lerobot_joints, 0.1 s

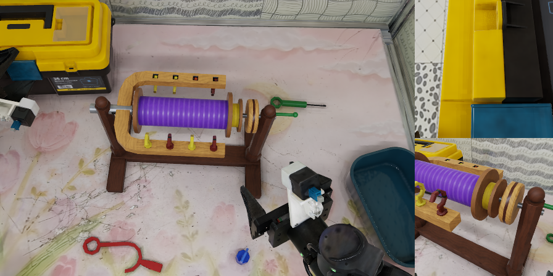R joints 54 28 27 -15 28 7, 209 -144 233, 86 43 -26, 44 -90 0, 88. L joints 21 119 55 61 60 91, 488 343 145, 78 -62 -2, -3 -1 -100, 88. Camera -3 -11 843, 43 -4 -90, -1 -100 4
{"right_j1.pos": 54.3, "right_j2.pos": 27.7, "right_j3.pos": 26.8, "right_j4.pos": -14.9, "right_j5.pos": 27.6, "right_j6.pos": 6.8, "right_grip.pos": 100, "left_j1.pos": 21.4, "left_j2.pos": 119.0, "left_j3.pos": 55.2, "left_j4.pos": 61.1, "left_j5.pos": 60.2, "left_j6.pos": 91.4, "left_grip.pos": 100}

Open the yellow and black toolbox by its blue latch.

{"right_j1.pos": 54.3, "right_j2.pos": 27.7, "right_j3.pos": 26.8, "right_j4.pos": -14.9, "right_j5.pos": 27.6, "right_j6.pos": 6.8, "right_grip.pos": 100, "left_j1.pos": 21.4, "left_j2.pos": 117.8, "left_j3.pos": 55.6, "left_j4.pos": 60.8, "left_j5.pos": 59.9, "left_j6.pos": 91.4, "left_grip.pos": 100}
